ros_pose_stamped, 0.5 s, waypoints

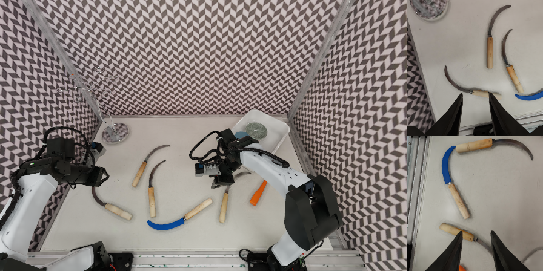R 266 -87 126, -10 47 -88, 99 15 -3, 45. L 269 342 173, 40 -8 -91, -20 -98 0, 45. Camera -42 -57 798, 63 1 -78, 0 -100 -1
right_pose: {position: {x: 0.2663, y: -0.0869, z: 0.1261}, orientation: {x: -0.636, y: -0.731, z: -0.149, w: 0.195}}
right_gripper: {position: 0.0447}
left_pose: {position: {x: 0.2688, y: 0.3418, z: 0.1726}, orientation: {x: 0.973, y: -0.099, z: 0.207, w: 0.022}}
left_gripper: {position: 0.0447}

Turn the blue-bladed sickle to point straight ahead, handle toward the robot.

right_pose: {position: {x: 0.1841, y: -0.0128, z: 0.0525}, orientation: {x: -0.472, y: -0.872, z: -0.055, w: 0.117}}
right_gripper: {position: 0.0457}
left_pose: {position: {x: 0.2688, y: 0.3418, z: 0.1726}, orientation: {x: 0.973, y: -0.099, z: 0.207, w: 0.021}}
left_gripper: {position: 0.0452}
